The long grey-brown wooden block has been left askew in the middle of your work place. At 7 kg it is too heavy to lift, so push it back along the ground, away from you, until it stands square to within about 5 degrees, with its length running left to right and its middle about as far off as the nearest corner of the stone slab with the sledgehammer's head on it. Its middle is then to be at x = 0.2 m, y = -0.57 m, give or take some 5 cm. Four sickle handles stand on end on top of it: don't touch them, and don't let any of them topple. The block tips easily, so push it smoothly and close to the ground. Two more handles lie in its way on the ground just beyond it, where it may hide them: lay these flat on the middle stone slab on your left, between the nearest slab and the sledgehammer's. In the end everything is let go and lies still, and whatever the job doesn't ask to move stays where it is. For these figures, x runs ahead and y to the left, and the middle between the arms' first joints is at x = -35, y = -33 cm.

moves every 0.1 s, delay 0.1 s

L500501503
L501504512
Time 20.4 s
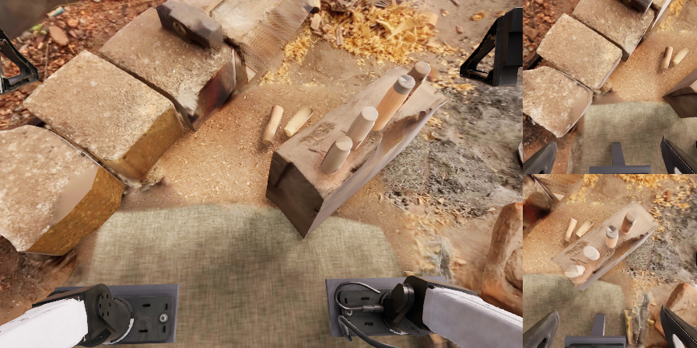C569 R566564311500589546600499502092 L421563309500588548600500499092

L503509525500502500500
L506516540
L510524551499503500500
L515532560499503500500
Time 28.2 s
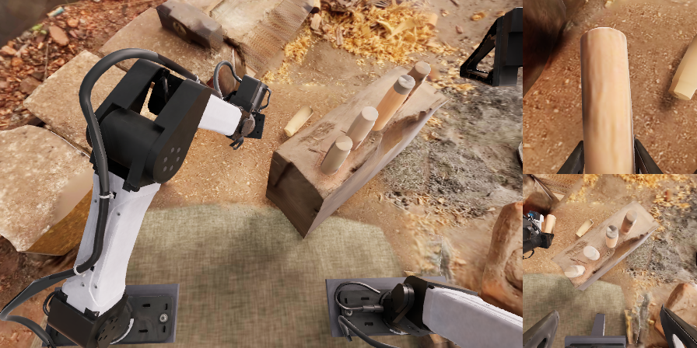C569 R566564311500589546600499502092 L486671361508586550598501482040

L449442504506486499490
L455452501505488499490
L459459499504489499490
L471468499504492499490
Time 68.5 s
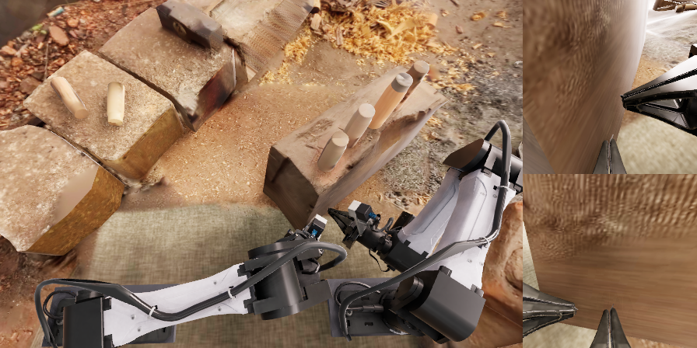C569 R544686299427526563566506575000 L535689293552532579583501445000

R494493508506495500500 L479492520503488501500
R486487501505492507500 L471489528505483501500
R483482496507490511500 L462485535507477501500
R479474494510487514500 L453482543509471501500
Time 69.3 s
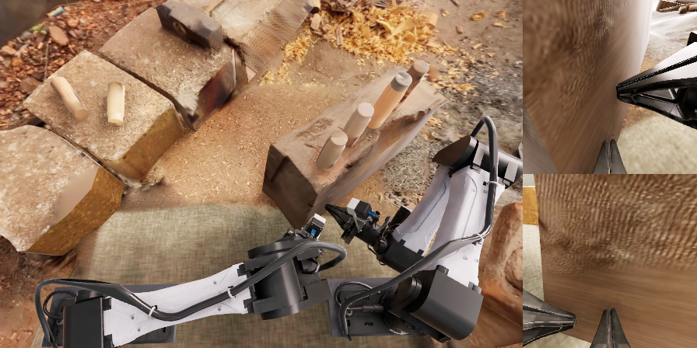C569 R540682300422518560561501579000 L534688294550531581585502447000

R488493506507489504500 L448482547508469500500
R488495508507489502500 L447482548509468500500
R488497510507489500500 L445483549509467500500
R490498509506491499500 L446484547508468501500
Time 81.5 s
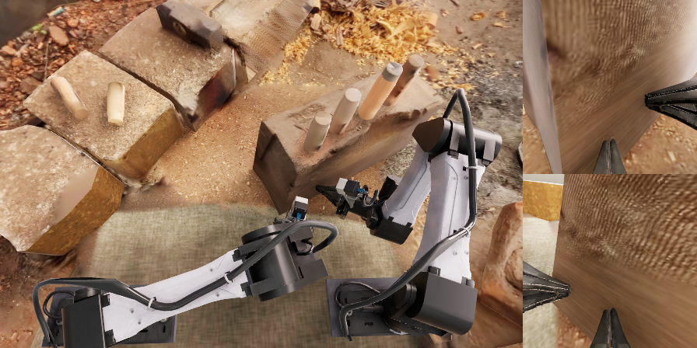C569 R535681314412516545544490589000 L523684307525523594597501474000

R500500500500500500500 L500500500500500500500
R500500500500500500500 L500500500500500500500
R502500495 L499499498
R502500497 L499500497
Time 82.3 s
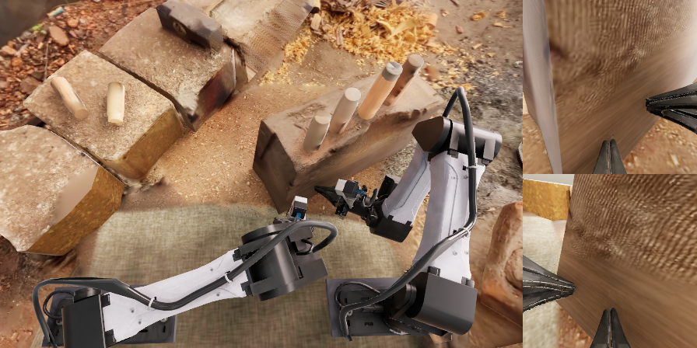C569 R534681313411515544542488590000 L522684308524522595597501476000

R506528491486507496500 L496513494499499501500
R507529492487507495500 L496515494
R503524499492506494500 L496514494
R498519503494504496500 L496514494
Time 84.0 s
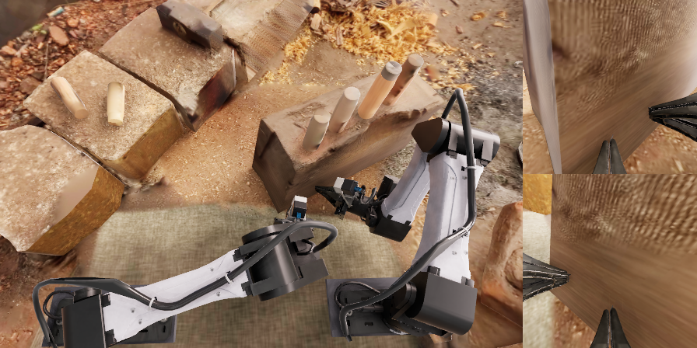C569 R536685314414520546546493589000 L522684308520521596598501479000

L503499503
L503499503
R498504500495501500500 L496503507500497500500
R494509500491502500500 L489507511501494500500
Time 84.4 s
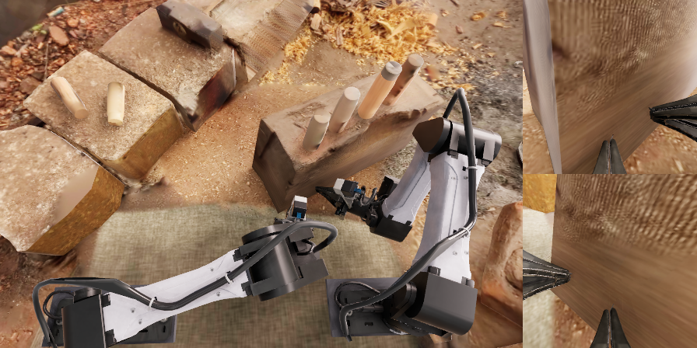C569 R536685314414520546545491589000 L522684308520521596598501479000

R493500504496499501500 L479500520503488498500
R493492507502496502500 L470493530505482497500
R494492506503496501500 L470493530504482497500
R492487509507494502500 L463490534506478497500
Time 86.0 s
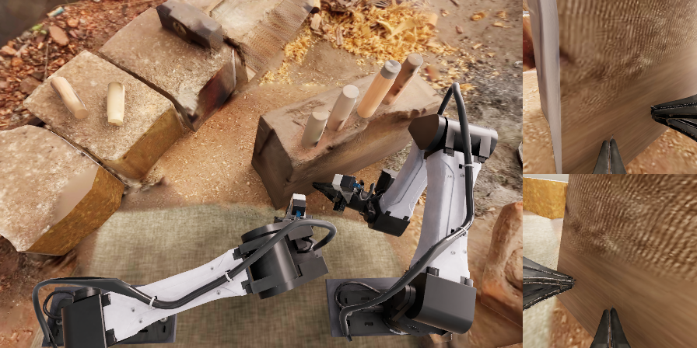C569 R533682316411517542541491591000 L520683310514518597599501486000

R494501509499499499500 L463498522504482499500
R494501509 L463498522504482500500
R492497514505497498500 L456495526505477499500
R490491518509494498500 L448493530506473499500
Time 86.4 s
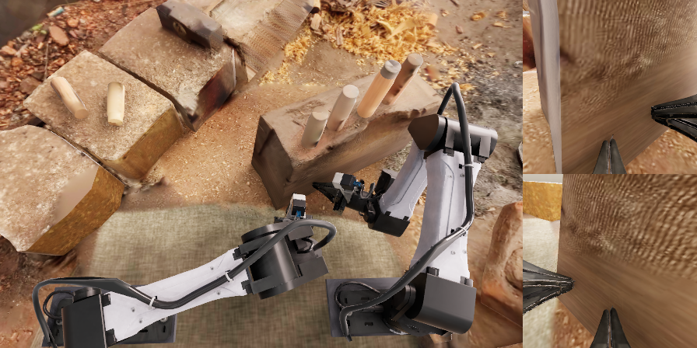C569 R533682316411518542542494591000 L520683310513518598599501487000

R489492520508494498500 L447493531507472499500
R489494520507495498500 L447494530506472500500
R489495522506496498500 L446496530506471501500
R489497522504498498500 L446496530505471501500
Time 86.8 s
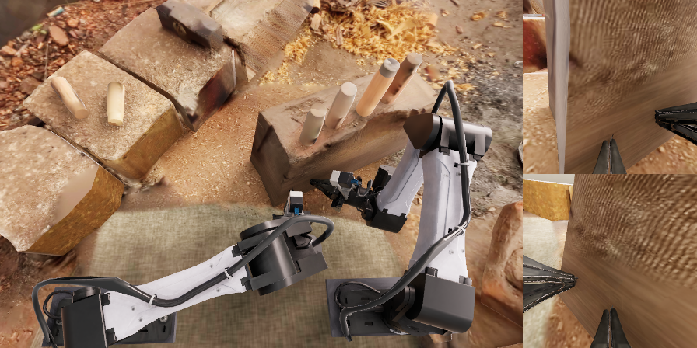C569 R531682318410516540539490592000 L518682313507516598600500493000

R500500500500500500500 L500500500500500500500
R500500500 L500500500500500500500
L503502497
L503501497
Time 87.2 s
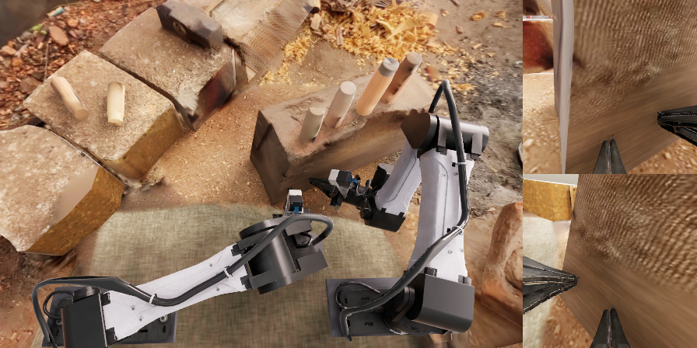C569 R531681319410516540538489592000 L517682314504515599600500496000

L502501497
R500514494492503500500 L501510496498502501500
R501529489486506499500 L500519494496504503500
R501534486484507498500 L499522494495504503500
R499531491485506499500 L500521494495505502500
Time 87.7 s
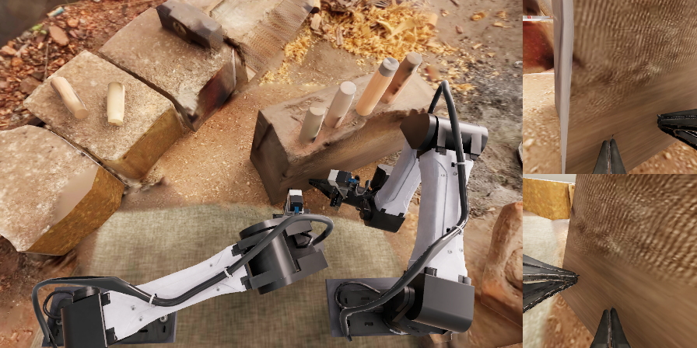C569 R531683318410518540540492591000 L517682313503515599600500497000

R497521501490505499500 L500519494496505501500
R497513506494503499500 L493515500497501502500
R496509503496501500500 L486512505498497502500
R495502506501498500500 L475506512501491501500
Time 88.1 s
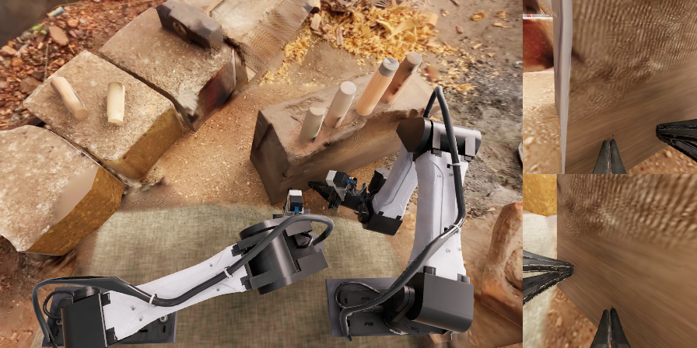C569 R531687318412521543543498590000 L517683313503516599600500497000

R494495512506496500500 L463500519503484501500
R494495512507496500500 L462501519503484502500
R492490516510494500500 L455498522504480502500
R490486521513493500500 L448495526505475501500
R489487524512494499500 L447495528505474501500
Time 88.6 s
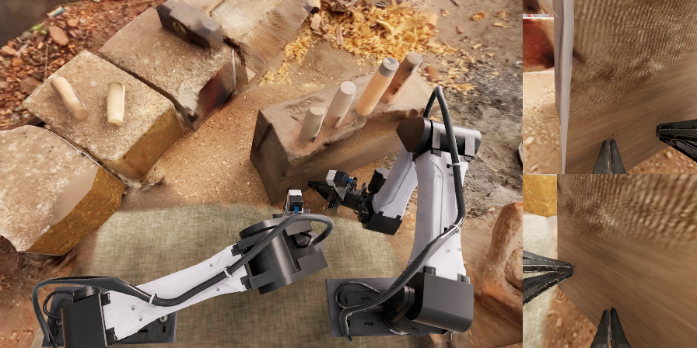C569 R531686319412520542542497591000 L517682314502516599600500498000

R490489524510496499500 L448495527505474502500
R491492525508498499500 L449496527504475502500
R491494527506499498500 L449496527504475502500
R500500500500500500500 L500500500500500500500
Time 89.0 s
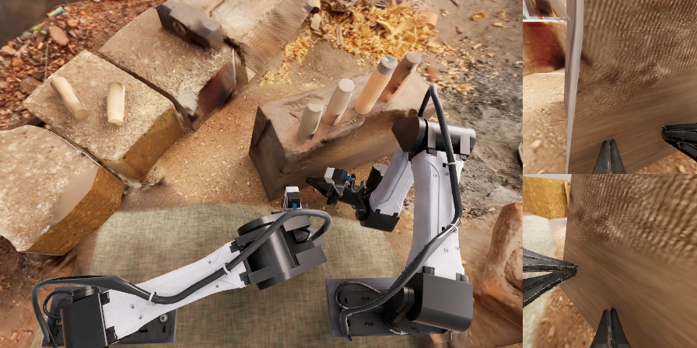C569 R529685320410518540540494591000 L515682316496514599600500504000

R500500500500500500500 L500500500500500500500
L501501497
L501501497
L501501497
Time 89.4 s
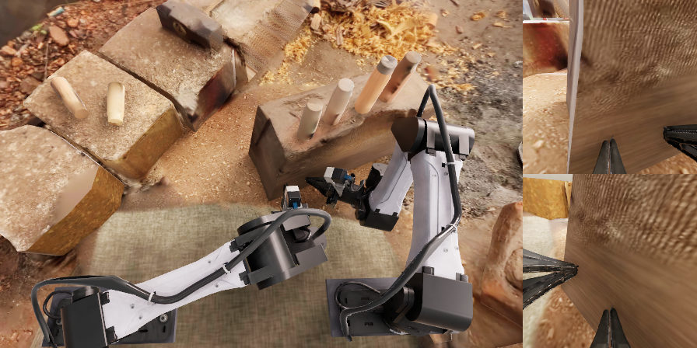C569 R529685321410518540539493592000 L515682316494514599600501505000

R499506502496503499500 L494509501498499501500
R497512504492505498500 L487516505497499501500
R497505510497503497500 L475509511500492500500
R496498515503501497500 L463503518502485500500
R496497515504501496500 L463503517502485501500
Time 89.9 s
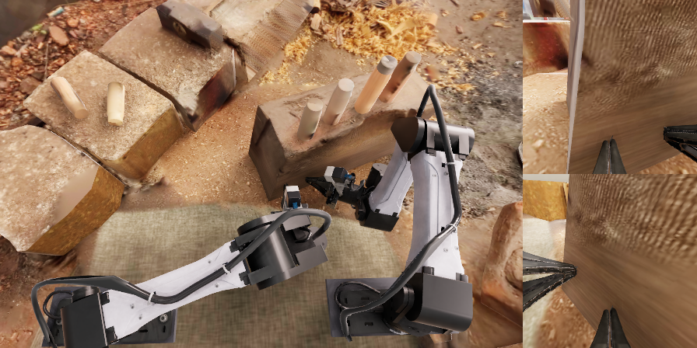C569 R529685321410518540540496591000 L515682316494514599600500506000

R494492521508500496500 L456499521503482501500
R493487527511499496500 L449496525504478501500
R492488530511499496500 L449497527504477502500
R492489533509500496500 L451497527504477501500
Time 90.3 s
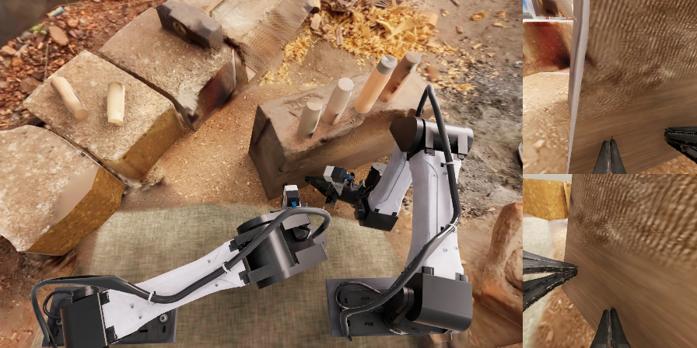C569 R529684321410518540540494592000 L514682317493514599600499508000

R500500500500500500500 L500500500500500500500
R500500500 L500500500500500500500
L498501501
L498501501
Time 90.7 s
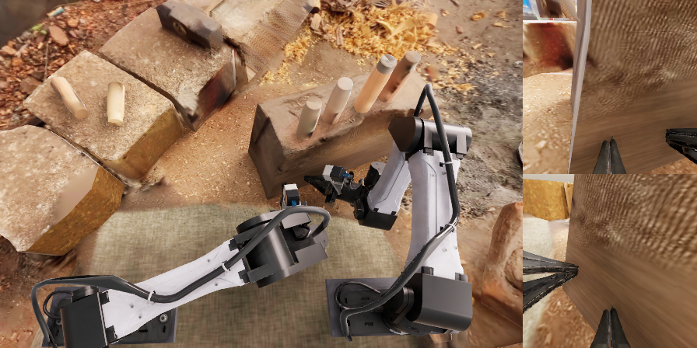C569 R528684322410517540539494592000 L514682317491514599600499510000

R500505504497503498500 L494510503497501501500
R500511507494505497500 L489518506495503502500
R499502515500503497500 L478511512498496502500
R498493522506501497500 L467505518500490502500
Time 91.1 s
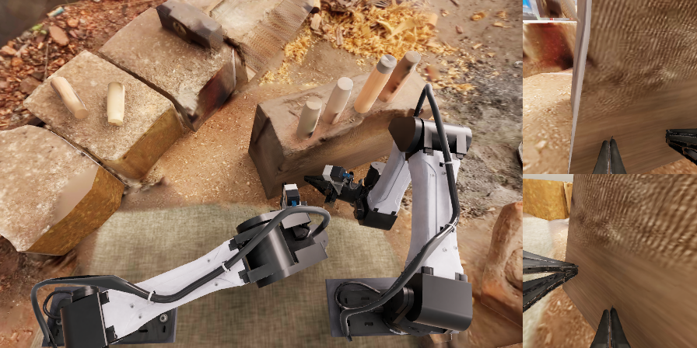C569 R528684322410518540540495592000 L514682317491514599600499510000

R496488528510500496500 L460502522501486502500
R494483534513499495500 L454499527503482501500
R493483538513499495500 L454498529503481501500
R493483541513500495500 L455499531502481501500
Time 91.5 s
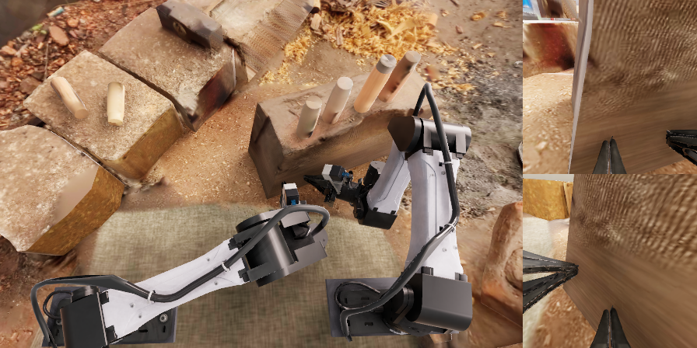C569 R527684323410518539539494592000 L513681318489514598599499511000

R494485542512502495500 L458500530502482501500
R495485542511503495500 L461500529501483500500
R500500500500500500500 L500500500500500500500
L500500500500500500500
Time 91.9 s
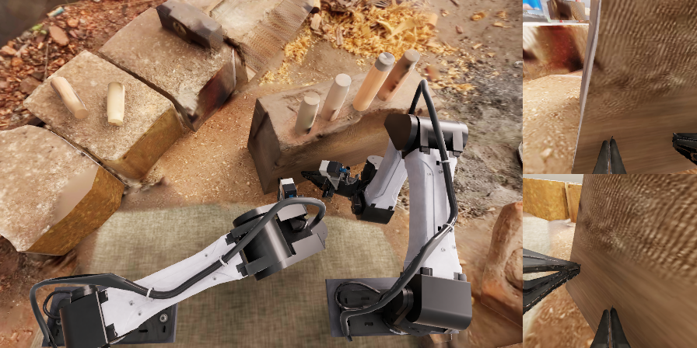C569 R526683325409517538537492593000 L511681321484513598599500516000

L499501497
L499501496
R501509501494504499500 L501515492497503500500
R501517500488507498500 L504530487494506501500
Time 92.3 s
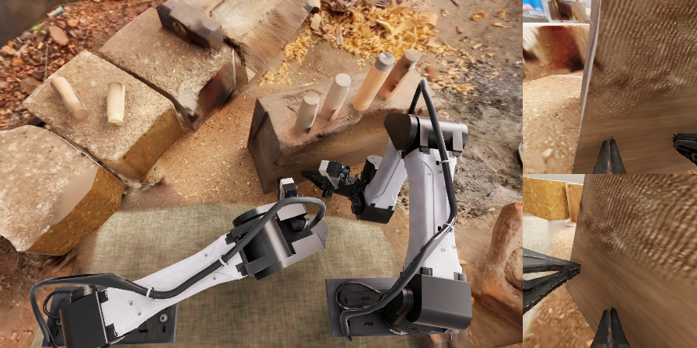C569 R526683325409517538537491593000 L510681321483513598599500517000

R501520500487508497500 L506533486493507500500
R501518499489507497500 L505529492494507499500
R500516499492505498500 L504524498495508498500
R500511504495504497500 L502517502497505498500
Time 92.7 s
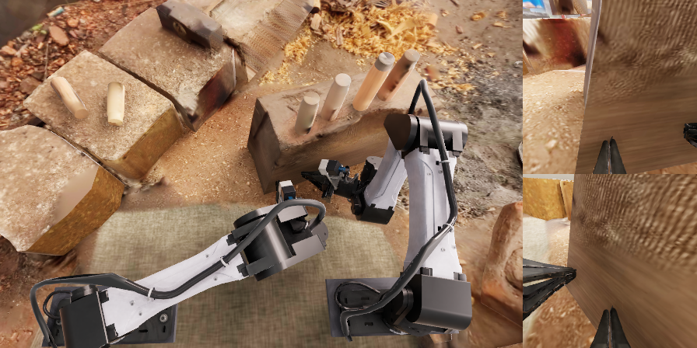C569 R526684325410520539539496592000 L509685320482515597598503518000

R499507509498503497500 L499514505497503499500
R498497519505502496500 L489507511499498499500
R497487528512500496500 L479501517502492499500
R496482535515500496500 L474498521503489499500
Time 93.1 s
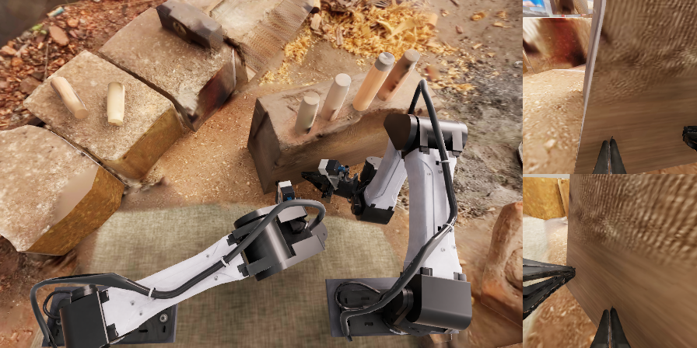C569 R526685325411521540540498592000 L509685320483515597598501517000

R494476542518500495500 L468494526504485498500
R493477545518500495500 L468494528504485498500
R494478547516502495500 L470495529503486498500
R495479548514503496500 L472496528502487498500
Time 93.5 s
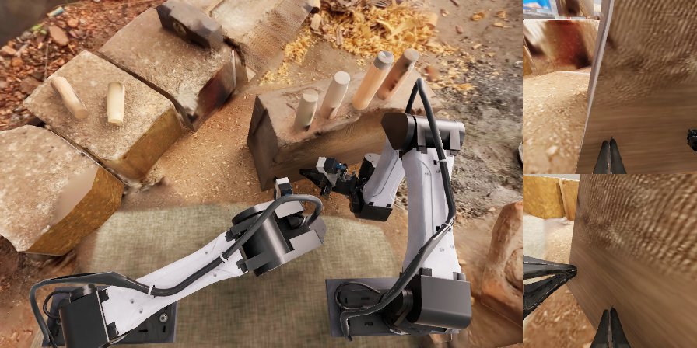C569 R525684327410520539538493592000 L507684323478513597598500522000

R496480549513504496500 L475497528502488497500
R500500500500500500500 L500500500500500500500
L500500500500500500500
L501501495
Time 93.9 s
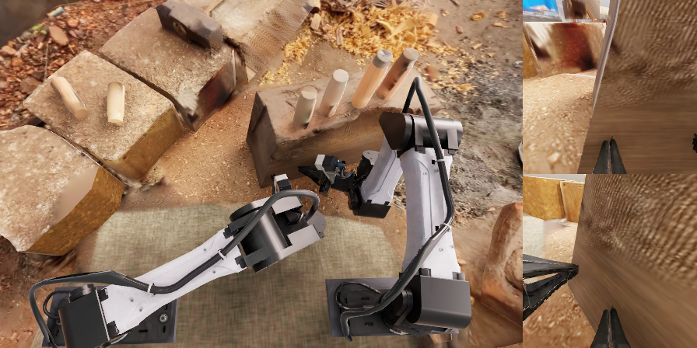C569 R524683328410519538537492592000 L506683324475512596597500525000

L501501496
L501501496
L502500496
L502500497
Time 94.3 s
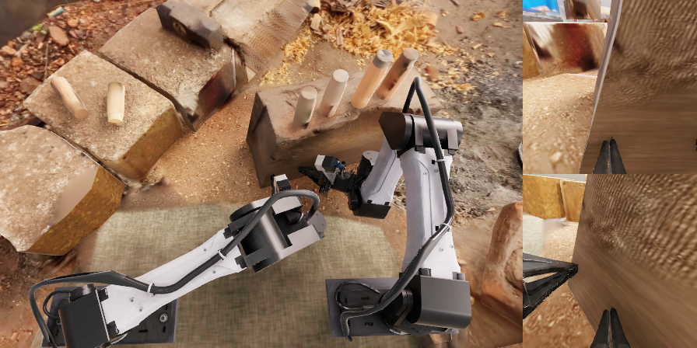C569 R524683328410519539537491592000 L506683324474512596597501526000

R500506506496503499500 L504506501497505499500
R499513510492506499500 L505512504493508499500
R499502522499506498500 L497505510496503498500
R499492532506504497500 L489498516499498497500
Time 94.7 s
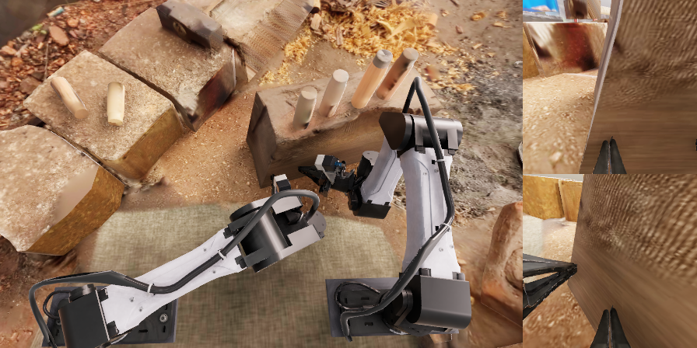C569 R524683328410519539538493592000 L506683324474512596597501526000

R499492532508504496500 L489497516499497497500
R498486540512504495500 L484494521500495497500
R497479549516504494500 L479490526502491496500
R495479552516505494500 L478490529502491496500
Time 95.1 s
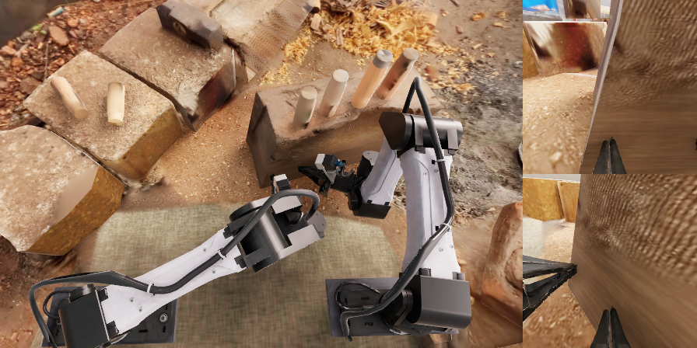C569 R524683329410519539538494592000 L505683324474513596597501526000

R495479555515505495500 L478490531501491495500
R500500500500500500500 L500500500500500500500
L500500500500500500500
R500500496
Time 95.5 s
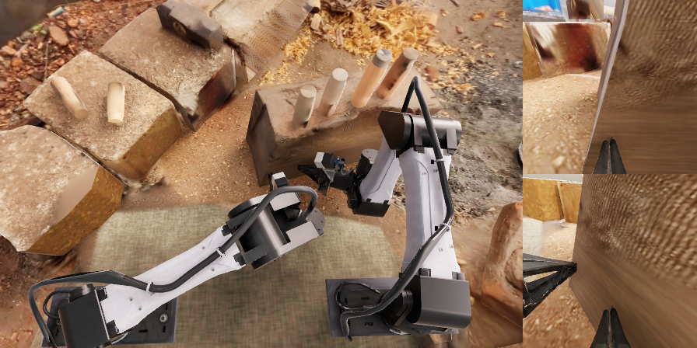C569 R524683329410519538538494592000 L504683325473513595596501528000

R500500495
R500501496
hold
hold
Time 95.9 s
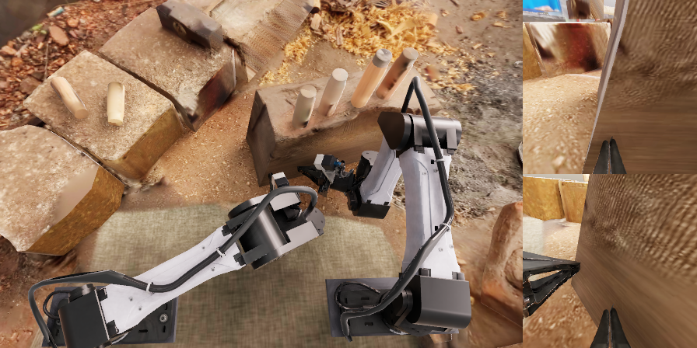C569 R524683328410520539538493592000 L504683325473513595596501528000

R500507505497502499500 L503506504497504499500
R498514509494504498500 L507512508494508498500
R499503521501504497500 L499505514497503497500
R498490529509503497500 L492498519499498496500
R497489529510502497500 L491497520500498496500
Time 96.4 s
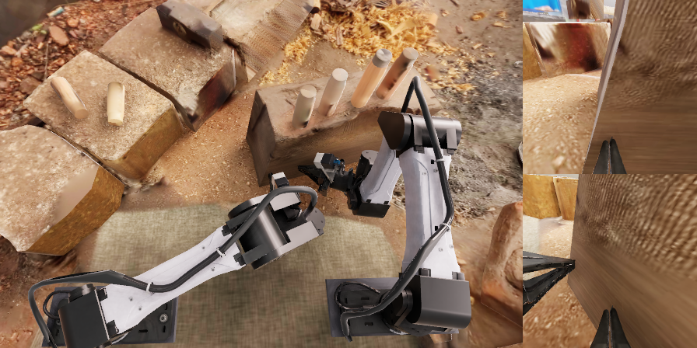C569 R524684329411521540540494592000 L504683325473513595596501527000

R496483537513502497500 L487494525501495495500
R495477545517502496500 L482490530502492495500
R495478547515503496500 L482490532502492494500
R500500500500500500500 L500500500500500500500
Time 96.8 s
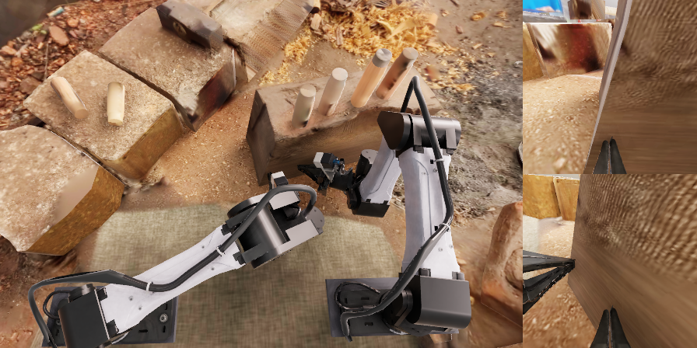C569 R524684330411521540540494592000 L503683325472512595596502528000

L500500500500500500500
L501501495
L501501496
L502500496
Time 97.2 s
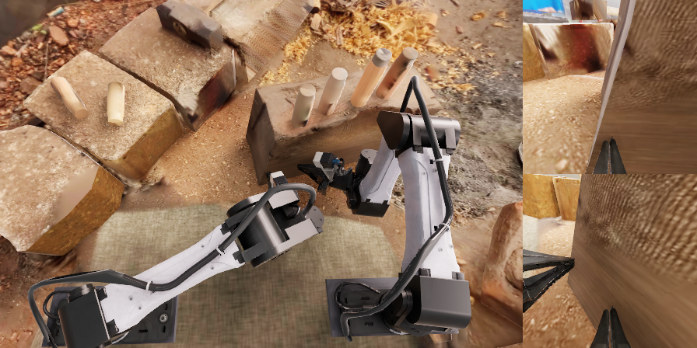C569 R524684330411521540540493591000 L502683326470512595595502530000

L504500497
R498506505498501500500 L510505502497506497500
R497511510495502500500 L515511507494510496500
R497501522502503499500 L508505512496506495500
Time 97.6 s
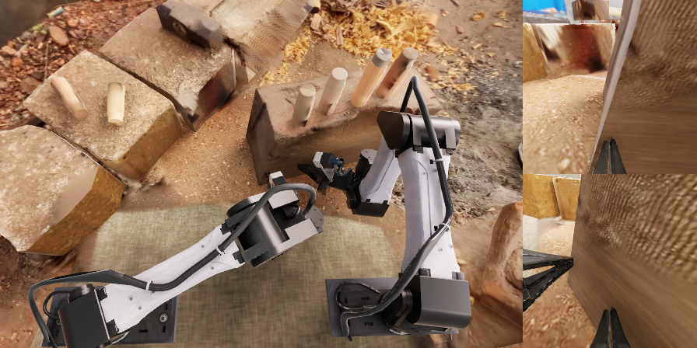C569 R524684330411521540540493592000 L502683326470512595595502530000

R497490533509503497500 L500497517499501494500
R498489534511503496500 L499496518499500494500
R497483542515503496500 L495493523501498494500
R495477551518503495500 L491489529502495492500
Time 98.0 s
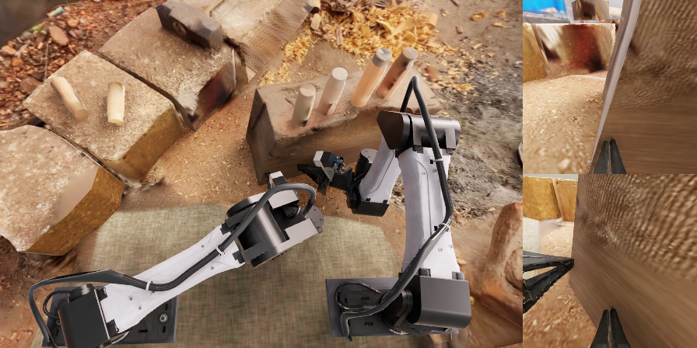C569 R523684330411521540540496592000 L502683326470512595595502530000

R495477553518504495500 L490489531502495492500
R500500500500500500500 L500500500500500500500
L500500500500500500500
hold
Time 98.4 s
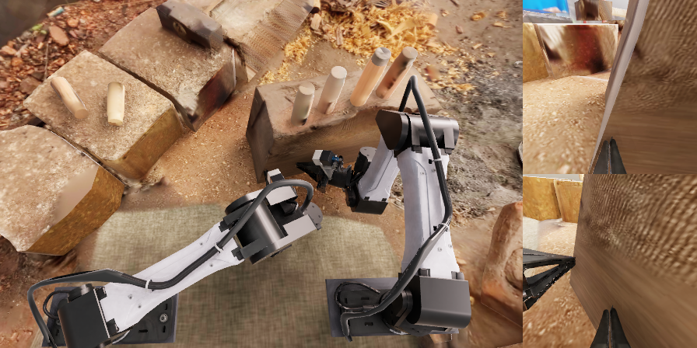C569 R523683331410520539539494592000 L501683327468512594595501532000

R500499502
R500499502
R499508501497501500500 L509511498496505500500
R497517500493503500500 L520523496492511499500
R497519500492503500500 L523525495492513498500
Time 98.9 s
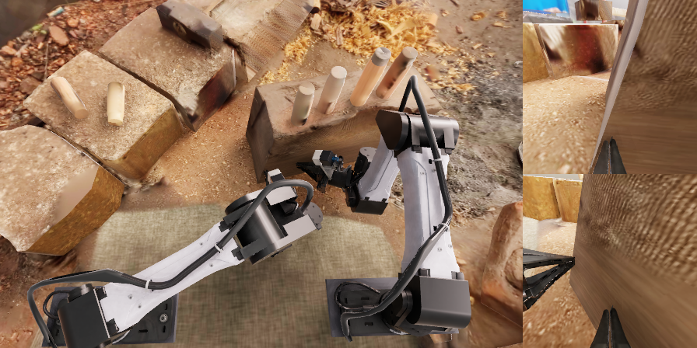C569 R523683331410520539539494592000 L501683327468512594595503532000

R497518500492502500500 L521522501493513496500
R497518500494502499500 L519521505493512496500
R497513506497503498500 L516518508494511496500
R497509512501503498500 L514515511495509496500
